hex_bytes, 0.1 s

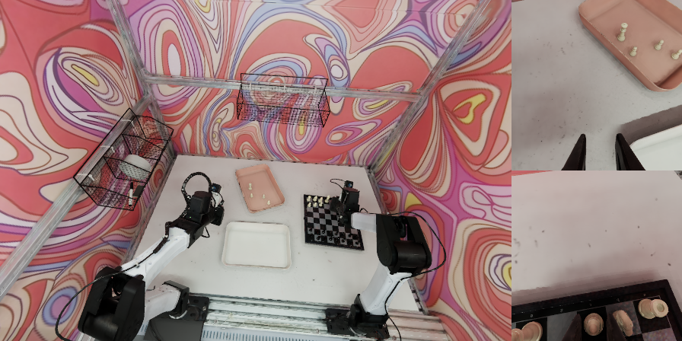R 421 837 536, 22 64 74, 96 0 -29, 20. L -133 748 440, 24 66 71, 95 0 -32, 22. Camera 882, 2 76 65, 100 -3 0

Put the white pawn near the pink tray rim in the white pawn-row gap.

8418027C27FE7F57FEC92800800800800800800BFC
